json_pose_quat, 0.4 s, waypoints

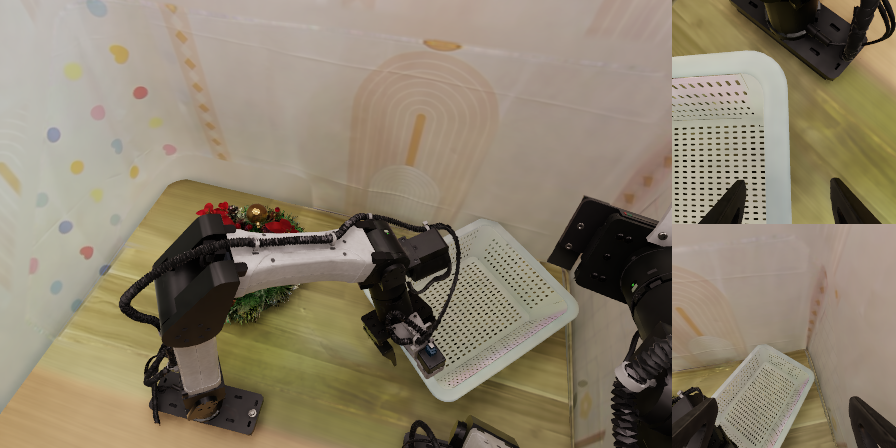R 160 -271 490, 86 -21 -46, -24 -97 -1, 94. L 141 -106 123, -29 -38 -88, -66 75 -10, 58. Camera -121 -42 801, 59 14 -80, 23 -97 0
{"right": {"position": [0.160, -0.271, 0.490], "rotation": [0.060, 0.848, -0.108, 0.515], "gripper": 0.094}, "left": {"position": [0.141, -0.106, 0.123], "rotation": [0.207, 0.330, -0.912, 0.131], "gripper": 0.058}}

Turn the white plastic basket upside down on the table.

{"left": {"position": [0.139, -0.131, 0.096], "rotation": [0.197, 0.330, -0.910, 0.156], "gripper": 0.042}}
